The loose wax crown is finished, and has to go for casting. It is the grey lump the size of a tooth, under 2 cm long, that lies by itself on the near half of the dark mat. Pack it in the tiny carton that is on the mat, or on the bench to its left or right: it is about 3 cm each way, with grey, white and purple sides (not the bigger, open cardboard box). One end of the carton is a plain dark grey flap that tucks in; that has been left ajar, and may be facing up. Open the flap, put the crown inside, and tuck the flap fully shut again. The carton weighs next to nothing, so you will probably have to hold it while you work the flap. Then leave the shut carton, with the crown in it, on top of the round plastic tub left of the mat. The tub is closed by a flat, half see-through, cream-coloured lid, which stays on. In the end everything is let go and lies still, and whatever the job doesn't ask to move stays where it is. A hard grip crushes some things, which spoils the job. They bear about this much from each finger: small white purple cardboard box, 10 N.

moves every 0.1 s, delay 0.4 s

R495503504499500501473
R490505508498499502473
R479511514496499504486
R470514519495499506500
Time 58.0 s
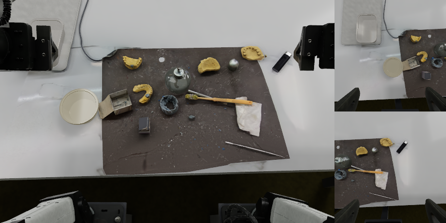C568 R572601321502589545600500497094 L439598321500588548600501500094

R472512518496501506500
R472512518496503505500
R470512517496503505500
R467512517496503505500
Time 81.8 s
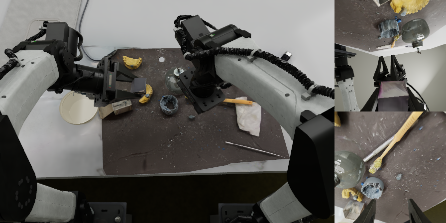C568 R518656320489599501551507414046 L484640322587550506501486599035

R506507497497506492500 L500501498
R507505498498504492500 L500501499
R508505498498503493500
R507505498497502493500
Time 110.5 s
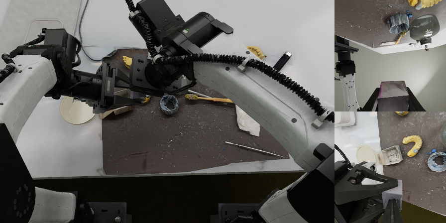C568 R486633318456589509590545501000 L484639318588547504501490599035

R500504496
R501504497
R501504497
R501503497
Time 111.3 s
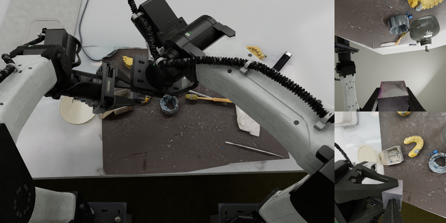C568 R486633318454588509589546502000 L484639317588548504501490599035

R501502497
R501502498
R501502498
R501502498
R502502498
R502502498
R501502499
R501502499
R501502499
hold
R501502499
R503496498
R506491498
R508486497
R511481497
R518475495 L498501501501500502500
R523468495 L496503502501500505500
R531473488 L490508504502501513500
R533477485504500502500 L484512505502501520500
R525486488505499503500 L476515507503502527500
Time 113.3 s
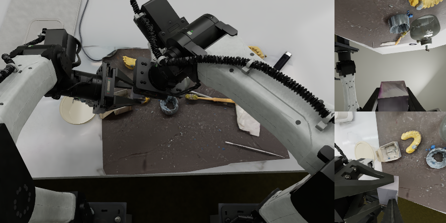C568 R488633316455589506589545501000 L485639317588547504501490599035

R518493492505499503500 L470518506502502532500
R507494499505498503500 L465520503501502534500
R501491504506499503500 L462522501500502536500
R497486509507499504500 L459523501499502537500
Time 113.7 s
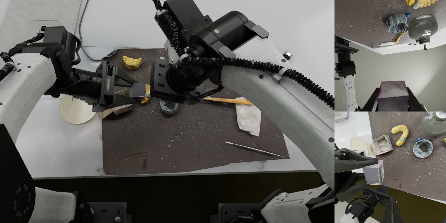C568 R498629311457590504590543499000 L484638319586550505502488599035

R497486509507500504500 L456523501499503537500
R497486509507500504500 L453522502499503537500
R497486509507500504500 L451522501499503538500
R497487509506500504500 L449521501498503538500
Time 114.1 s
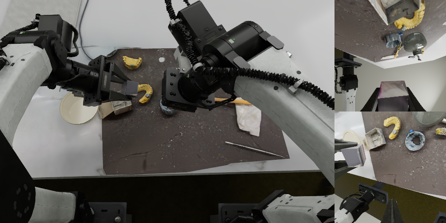C568 R502631308458591502591542499000 L477640321573568506506486599035

R496488509506500504500 L446518501498504538500
R495491508505500503500 L445517502498504539500
R495492507504500503500 L443516501498504539500
R496494505503500502500 L443515501498504538500
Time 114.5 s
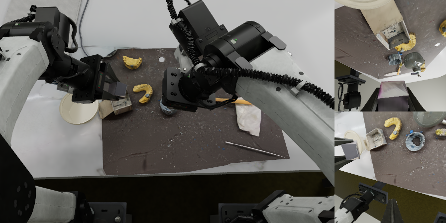C568 R502630308457590503590543500000 L469644322554584506511486598035

R497495503 L446512501498504536500
R498495502 L451509502498504532500
R499497501 L456506502499503529500
L459504503499503527500
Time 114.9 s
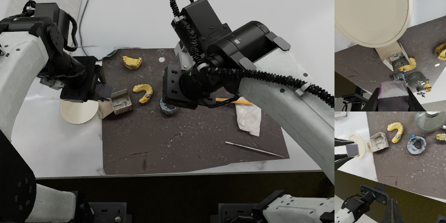C568 R502629309455589506589545501000 L459647323532595504516490598035

L462502503499503525500
L465502504499503523500
L467501504499502522500
L470500504500502520500
